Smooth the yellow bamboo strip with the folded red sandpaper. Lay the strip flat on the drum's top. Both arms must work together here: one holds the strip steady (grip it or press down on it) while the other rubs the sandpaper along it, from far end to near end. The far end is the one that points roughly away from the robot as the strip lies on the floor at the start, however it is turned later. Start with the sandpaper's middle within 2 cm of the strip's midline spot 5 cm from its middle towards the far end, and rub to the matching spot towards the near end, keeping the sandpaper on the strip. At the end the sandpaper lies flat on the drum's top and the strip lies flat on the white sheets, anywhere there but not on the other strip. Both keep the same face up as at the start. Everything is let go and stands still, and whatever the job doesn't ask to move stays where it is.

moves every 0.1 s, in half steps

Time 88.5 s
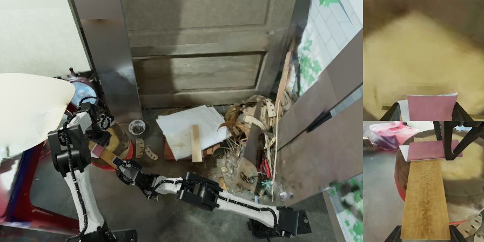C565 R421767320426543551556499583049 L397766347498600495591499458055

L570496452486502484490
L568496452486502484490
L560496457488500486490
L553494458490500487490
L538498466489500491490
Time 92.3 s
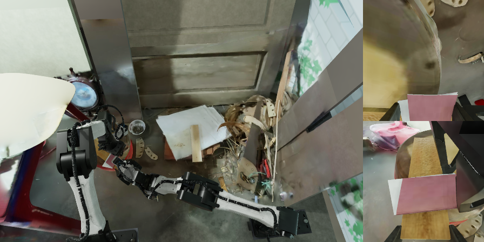C565 R421767320426543551557499582049 L416766334503600492590494457055

L515498480492500497490
L510500483492500499490
L504502484494500501490
L499502488
L497504490496500503490
L497504490496500503490
L497504490496500503490
L497504490496500503490
L497504490496500503490
L499504490
L499504490
L499504490
L499502490
L499502490
L499502490
L499502490
L499502490
L499502490
L491482505500500502490
L484462518503500504490
L475444523503500506490
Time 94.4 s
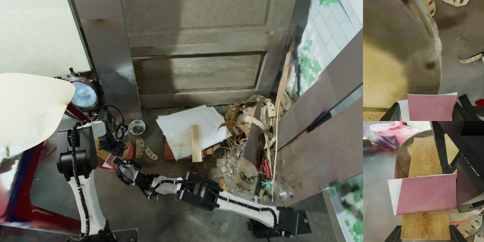C565 R421767320426543551556499583049 L416766334502600492590495458055

L468428530503502508490
R494474497502500504490 L463416540505502509490
R491446495503500510490 L457410551509502507490
R501438488503500510490 L461434554509502505490
R512430483501502508490 L468458548508504503490
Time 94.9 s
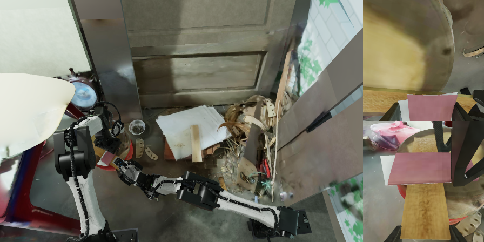C565 R423767319426544551556499583049 L411761336498599488591497459055

R529428473501502510490 L474470551508504499490
R539428462503502512490 L476480549506504497490
R546430453504502515490 L478486548506504497490
R545428447504502519490 L478484546507504495490
R529428457504504519490 L483480542507504495490
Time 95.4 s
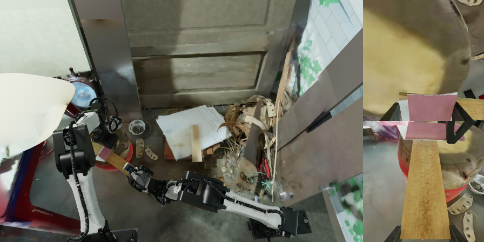C565 R437766311427548549555497584049 L407761341498599488591497459055

R532426466506508521490 L483478544508504497490
R538422470505510523490 L485480544508504497490
R544420473505512525490 L485480544509504495490
R547414496505520529490 L485480544509504495490
R548408518506528533490 L483480542509504495490
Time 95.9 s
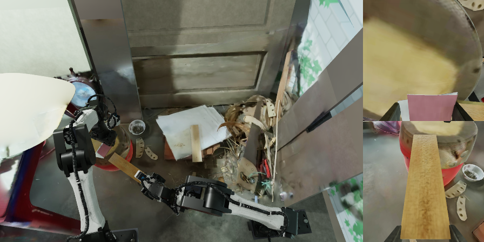C565 R451766304429548551556495583049 L405761345498599489591497459055

R554402535508534535490 L483480542509504495490
R532404536508530535490 L487480539509504495490
R528418550506532533490 L489480539509504495490
R528436564504534531490 L489478539509504495490
R545452580503540527490 L487478543509504495490
